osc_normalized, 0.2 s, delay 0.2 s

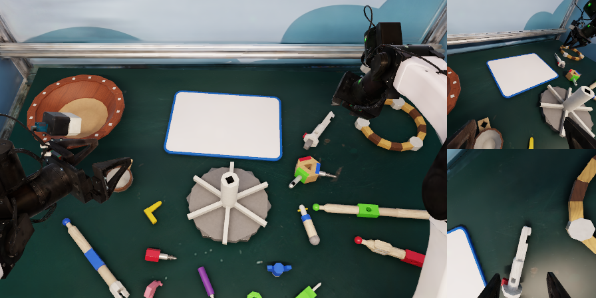R 523 -294 96, 38 8 -92, -41 -88 -24, 46. L 330 220 186, 73 -60 -31, -56 -80 22, 97. Camera 4 10 703, 54 -1 -84, -1 -100 1

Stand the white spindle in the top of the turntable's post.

[-0.010, 0.043, 0.019, 0.053, 0.104, -0.064, 0.05, -0.002, 0.000, -0.002, 0.000, 0.000, 0.000, -1.00]
